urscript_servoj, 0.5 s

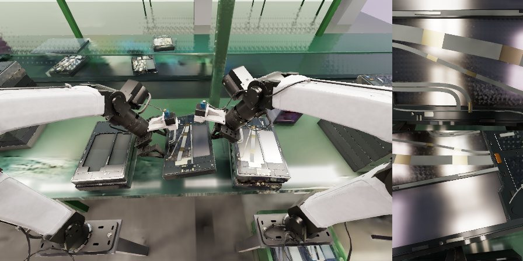R joints 30 86 65 -49 -22 -46, 257 -90 131, 9 48 -87, 98 -18 1, 0. L joints -26 93 61 -44 33 58, 255 82 96, -4 -58 -82, -100 0 5, 94. Camera -71 -17 557, 64 -3 -77, -3 -100 1
servoj([0.5159, 1.5001, 1.1289, -0.8474, -0.3806, -0.8032]) # right
rq_move(255) # right
servoj([-0.4617, 1.6206, 1.0720, -0.7599, 0.5680, 1.0108]) # left
rq_move(2) # left

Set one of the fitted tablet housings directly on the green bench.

servoj([0.6467, 1.6826, 1.0779, -0.5093, -0.3630, -0.7174]) # right
servoj([-0.3778, 1.6776, 0.9195, -0.5336, 0.6512, 1.1356]) # left
rq_move(1) # left
